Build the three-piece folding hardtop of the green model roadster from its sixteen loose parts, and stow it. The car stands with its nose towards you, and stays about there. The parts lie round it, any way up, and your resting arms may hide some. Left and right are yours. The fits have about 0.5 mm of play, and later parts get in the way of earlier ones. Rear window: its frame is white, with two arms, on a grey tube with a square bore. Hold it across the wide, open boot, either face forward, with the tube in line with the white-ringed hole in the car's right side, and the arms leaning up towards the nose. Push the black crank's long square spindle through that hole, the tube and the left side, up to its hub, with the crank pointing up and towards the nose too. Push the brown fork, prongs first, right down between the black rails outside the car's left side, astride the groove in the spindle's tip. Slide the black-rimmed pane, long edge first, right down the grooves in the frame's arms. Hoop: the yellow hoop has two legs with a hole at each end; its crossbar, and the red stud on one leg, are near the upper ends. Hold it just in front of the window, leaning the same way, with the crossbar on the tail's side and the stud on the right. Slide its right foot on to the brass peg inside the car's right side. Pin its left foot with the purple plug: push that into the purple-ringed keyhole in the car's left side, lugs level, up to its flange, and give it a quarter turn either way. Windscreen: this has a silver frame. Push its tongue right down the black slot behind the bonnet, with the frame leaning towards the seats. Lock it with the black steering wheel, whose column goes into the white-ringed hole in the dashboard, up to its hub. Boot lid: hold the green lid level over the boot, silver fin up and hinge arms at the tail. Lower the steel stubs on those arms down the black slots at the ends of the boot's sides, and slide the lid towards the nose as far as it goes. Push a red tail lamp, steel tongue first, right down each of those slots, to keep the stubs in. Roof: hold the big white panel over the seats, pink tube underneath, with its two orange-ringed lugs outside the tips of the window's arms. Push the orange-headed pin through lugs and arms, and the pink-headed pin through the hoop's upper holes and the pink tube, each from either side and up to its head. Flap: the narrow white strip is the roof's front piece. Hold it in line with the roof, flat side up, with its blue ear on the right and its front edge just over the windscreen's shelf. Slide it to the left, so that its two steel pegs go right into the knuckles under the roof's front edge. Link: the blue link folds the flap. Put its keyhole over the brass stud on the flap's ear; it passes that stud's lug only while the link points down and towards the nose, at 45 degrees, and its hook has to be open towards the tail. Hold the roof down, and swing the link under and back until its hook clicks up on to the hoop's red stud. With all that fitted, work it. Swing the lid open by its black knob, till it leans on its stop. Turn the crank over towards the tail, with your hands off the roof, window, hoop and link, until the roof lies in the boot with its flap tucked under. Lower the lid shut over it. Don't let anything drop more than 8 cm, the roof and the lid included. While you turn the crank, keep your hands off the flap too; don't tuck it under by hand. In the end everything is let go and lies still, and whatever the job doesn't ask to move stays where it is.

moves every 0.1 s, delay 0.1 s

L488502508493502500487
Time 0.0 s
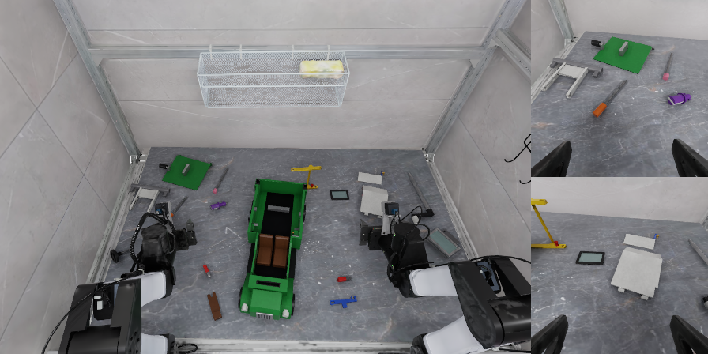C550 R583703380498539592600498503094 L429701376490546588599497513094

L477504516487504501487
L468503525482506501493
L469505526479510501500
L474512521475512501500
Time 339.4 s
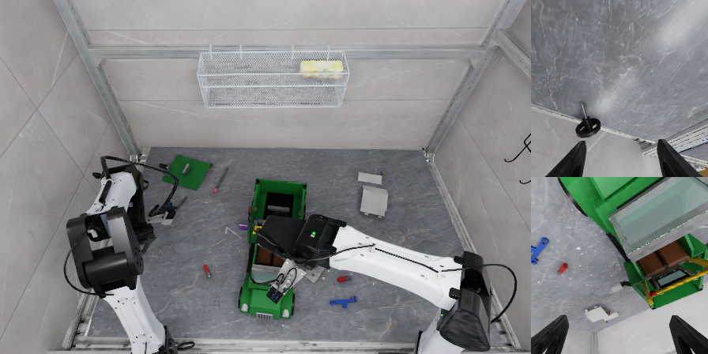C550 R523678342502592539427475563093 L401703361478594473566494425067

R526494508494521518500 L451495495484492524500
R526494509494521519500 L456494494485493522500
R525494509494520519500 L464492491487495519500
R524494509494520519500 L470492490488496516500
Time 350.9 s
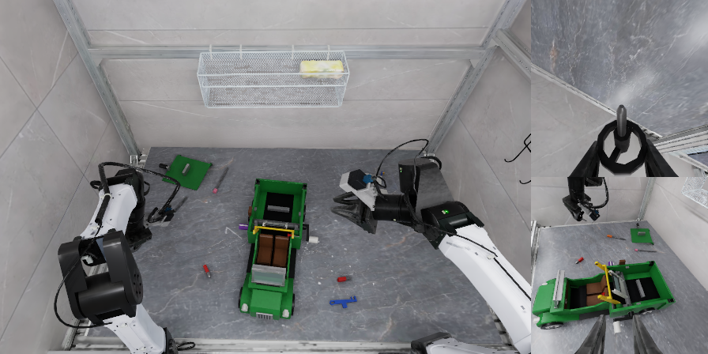C550 R535648358416541535533488594026 L405695357470595495560515422041

R470475494510491510500 L545481512525515486490
R475478496509492509500 L546479513526516486490
R483485499506495506500 L546479515526516486490
R489491500504497504500 L547478516526517486490
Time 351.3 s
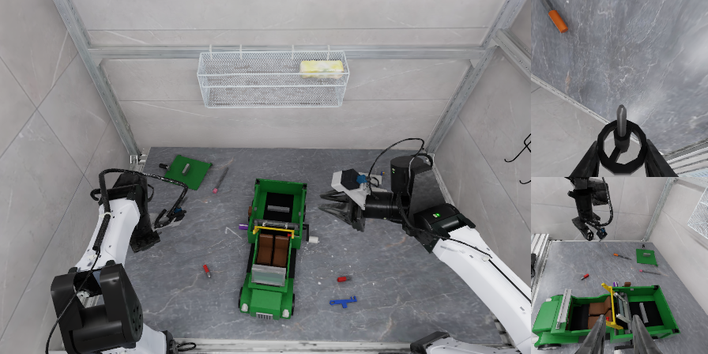C550 R528642356410530531527483595026 L417690357481597516552524418041

R493496501 L547478516525518485490
R495499502 L547477515525519485490
R495500501 L547476515526520486490
R495501501 L548475515526520486490
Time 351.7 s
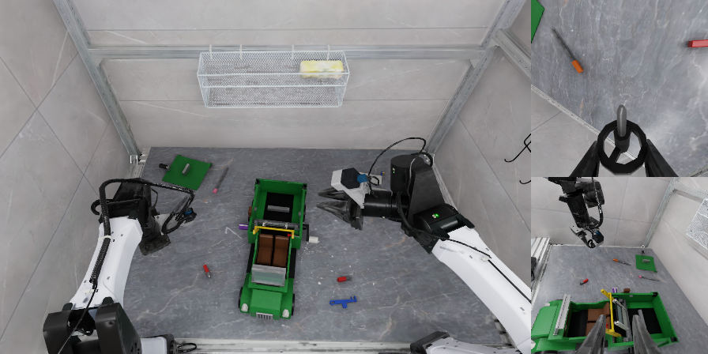C550 R527641357409529531526482595026 L428685358495594535543533416041

R496502501 L548474514526521486490
R496502501 L547472515526521486490
R496502501 L547472514526522486490
R496501501 L548470513527522487490
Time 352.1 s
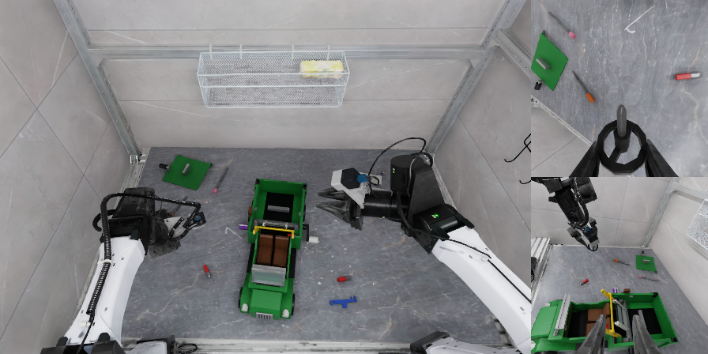C550 R527641356409528531526482595026 L439681359511586550532544416041

R496501501 L548469512527523487490
R496502501 L548467512527523487490
R496502501 L547466511527523487490
R496502501 L547465510527524487490
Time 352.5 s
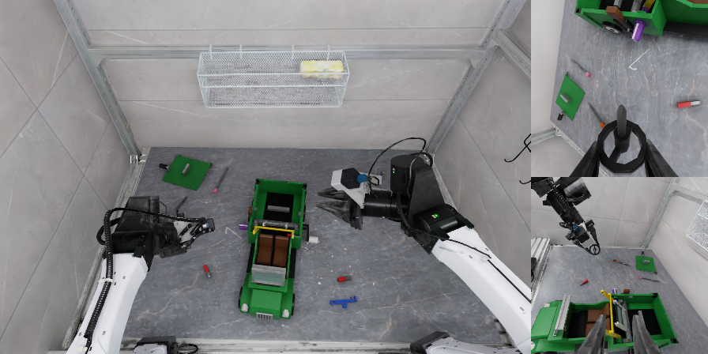C550 R527641356409528530526482595026 L450677360529575560522556420041

R496502501 L548464508528524488490
R497502501 L547463508528524488490
R497502501 L547462506529525488490
R498502502 L546461505529525488490
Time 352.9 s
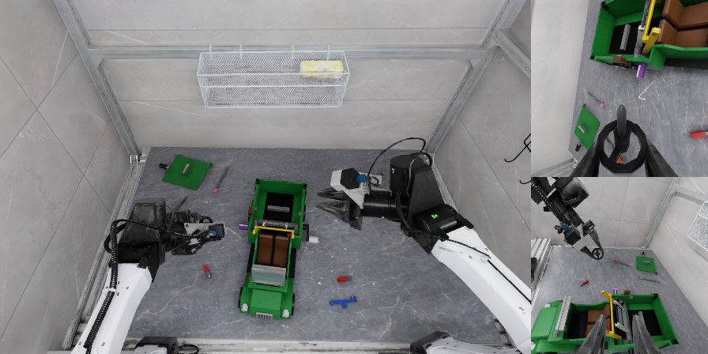C550 R527641356409528530526481595026 L461673362546561564513567427041

R498503502 L546460503529525489490
R498503502 L546458501529525489490
R498503502 L545458500529525489490
R498503502 L544460499529525489490
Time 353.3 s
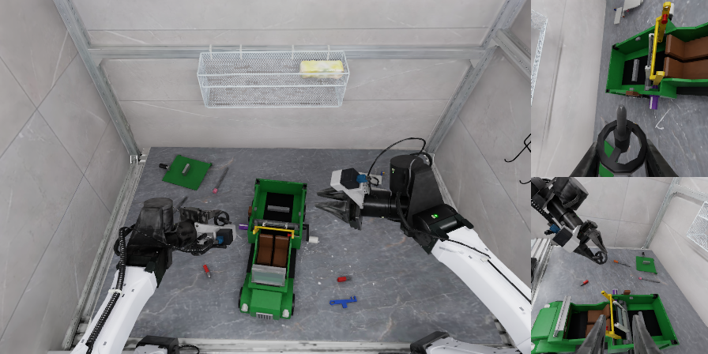C550 R527640356409528530526481595026 L471668363561548564506577437041

R498503502 L543462498528525490490
R498503502 L543462496529526490490
R499502501 L542460495529525490490
L541461492529525490490
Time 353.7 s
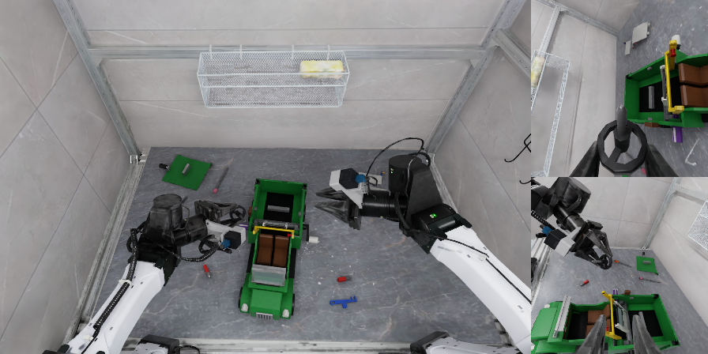C550 R526641357409528530525482595026 L483662364577531556500588452041

L541461490529525490490
L540461489530525491490
L538461488530525491490
L537458487530525491490
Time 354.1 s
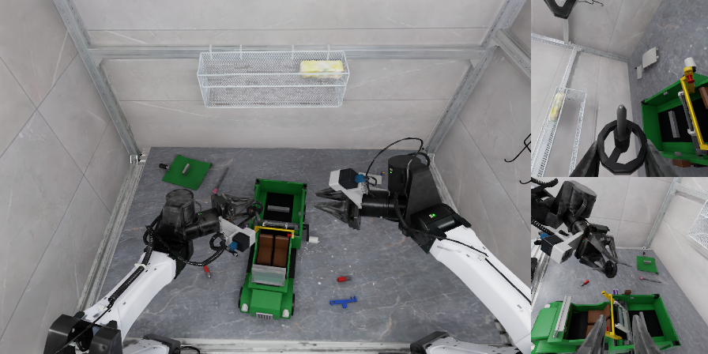C550 R526641357409528530525482595026 L494659365588518543497594467041

L536453488532525490490
L536450487533525490490
L525457486527519491490
L522461484525517492490
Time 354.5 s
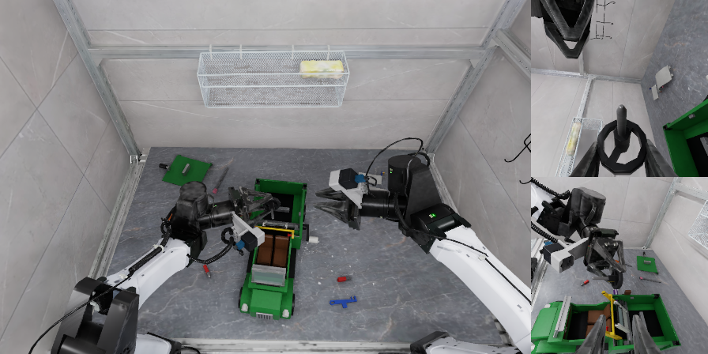C550 R526641357409528530525482595026 L504653365596506528498599485041

L520464484524516493490
L522466485523517493490
L516471486519513494490
L513474485518512495490
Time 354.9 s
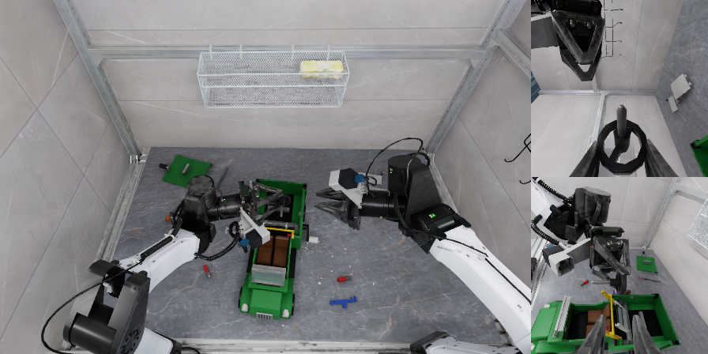C550 R526641357409528530526482595026 L510648365598500518501600498041

L511475485517511495490
L512476486516511495490
L511478486515511495490
L508479486513509496490
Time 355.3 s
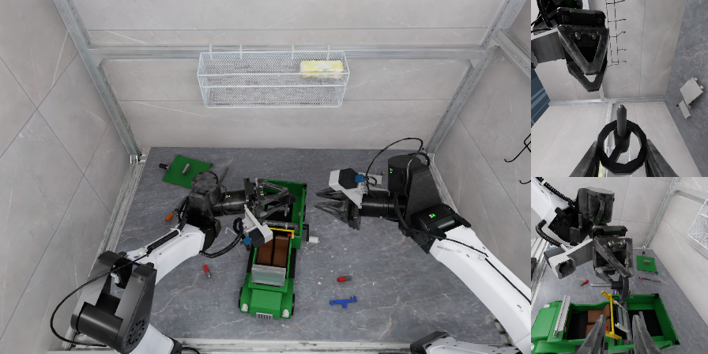C550 R526641357409528530526482595026 L513646364599497512503600505041

L508479486513509496490
L509479486513509496490
L509481487513509496490
L507483487511507496490
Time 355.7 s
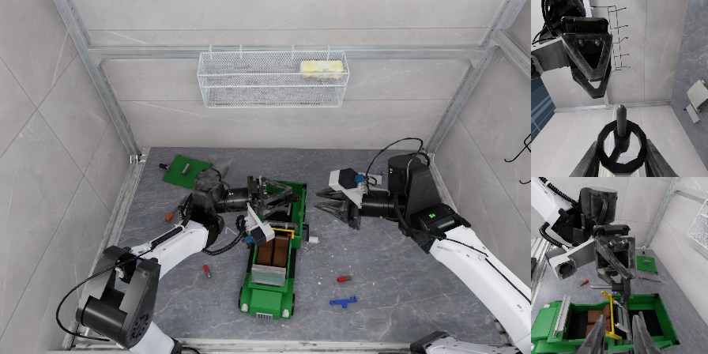C550 R526641357409528530526482595026 L515645364600495507504599509041

L504484487510506496490
L502484487509505497490
L502485487509505497490
L502485488508505497490
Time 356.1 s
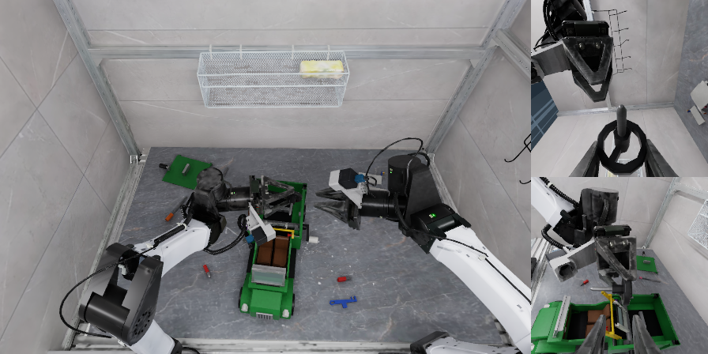C550 R526641357409528530526482595026 L515644364600495506505599511041

L502485488508505497490
L502485488508505497490
L502485488508505497490
L502485489508505497490
L502485489508504497490
L502487490507504497490
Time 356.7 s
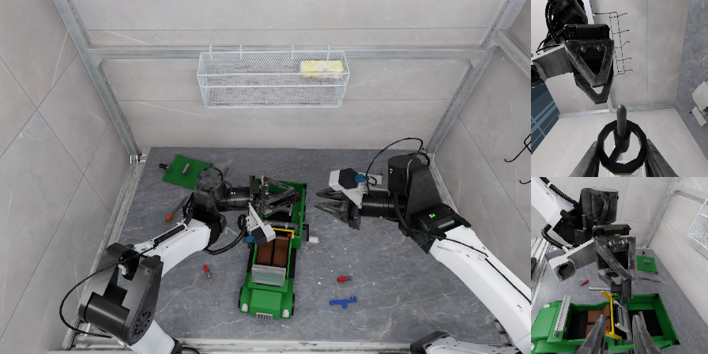C550 R526641357409528530526482595026 L516643363600494504505599513041

L501489491506503498490
L501489491505503498490
L501490492505503498490
L501490492505503498490
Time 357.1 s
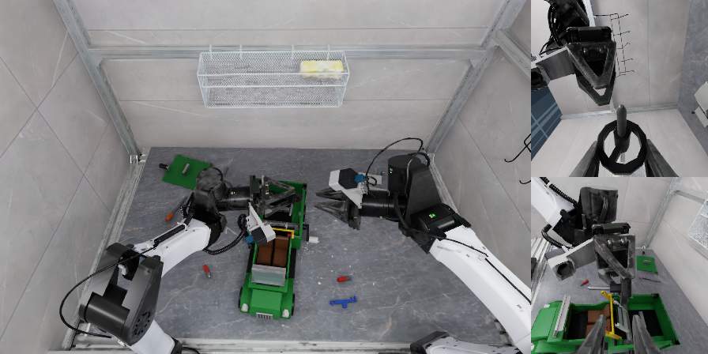C550 R526641357409528530526482595026 L516643363600494504506599514041

L501490492505503498490
L501490492505502498490
L501490492505502498490
L501490493504502498490
L500491494504502498490
L500491494504502498490
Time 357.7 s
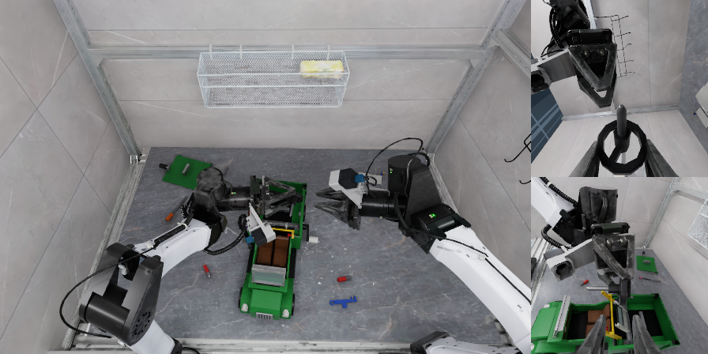C550 R526641357409528530526482595026 L516643362600493503506599515041

L500491494504502498490
L500492495503501498490
L500493495503501499490
L500493495502501499490
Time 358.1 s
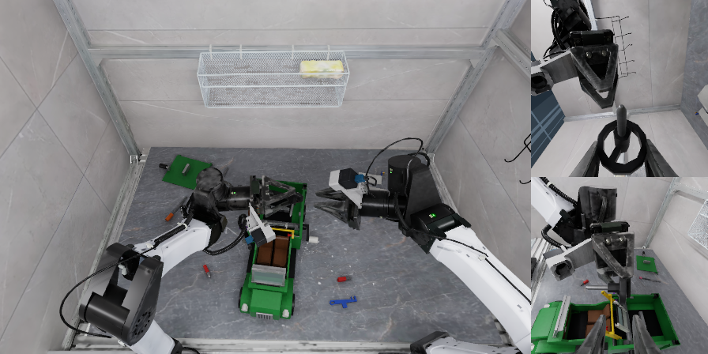C550 R526641357409528530526482595026 L516642362600493503507599516041

L500493495
L500493495
L500493495
L500493495
L500493495502502499490
L500493495
L500494496
L500495496
L500495496
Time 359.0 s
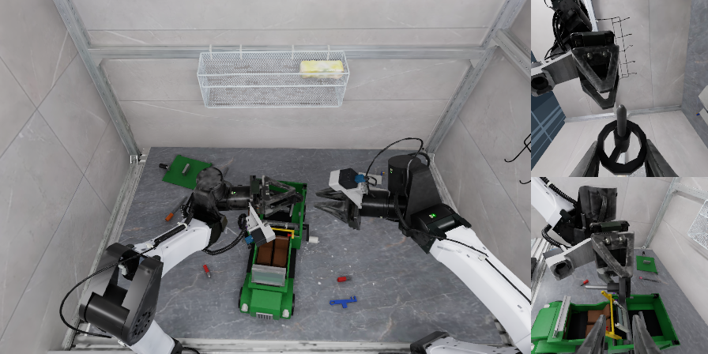C550 R526641357409528530526482595026 L516642361600493501507598516041

L500495496
L500495497
L500495497
L499495497
L499495497
L499495497
L499495498
L499495497
L499495498
L499495498
L499495498
L499495498
L499495498
L499495498
L499496498
L500497499
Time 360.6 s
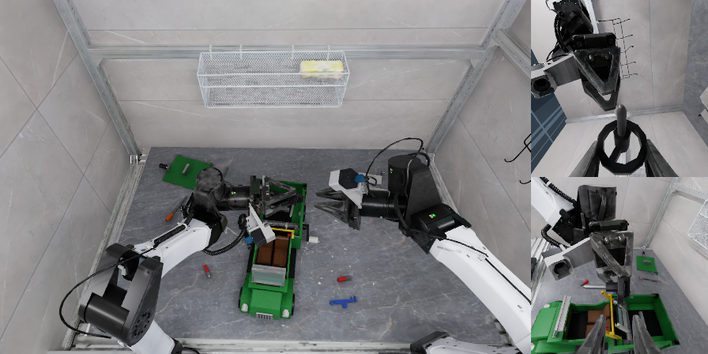C550 R526641357409528530526482595026 L516641361600492501507598517041

hold
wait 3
R495502502
R490504504
R490503505499500500500
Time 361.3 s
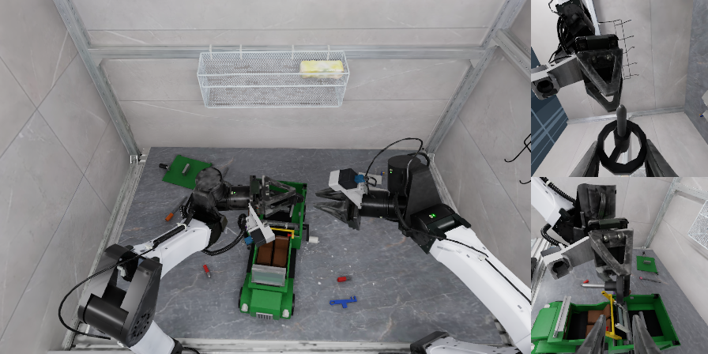C550 R525641356409528529525481595026 L516641360600492501508598517041

R490505508
R490507510
R489506510
R492503509
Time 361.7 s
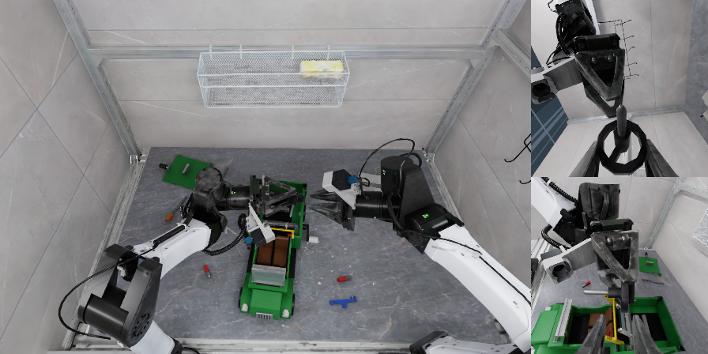C550 R522642356408529528524483596026 L516641360600492500508598517041

R493503509
R492503510
R490503509
R490504510
